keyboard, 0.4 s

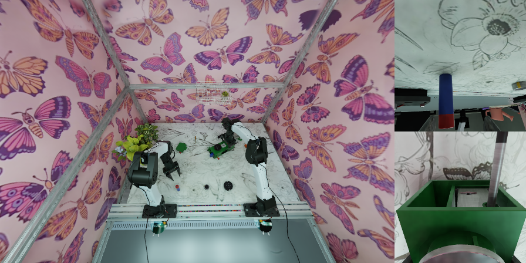R 236 831 567, 1 100 1, 50 0 -87, 72. L -144 815 295, 36 80 -48, 87 -9 49, 46. Camera 889, 0 76 65, 100 0 0

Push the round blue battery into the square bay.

R> x40 L> w1
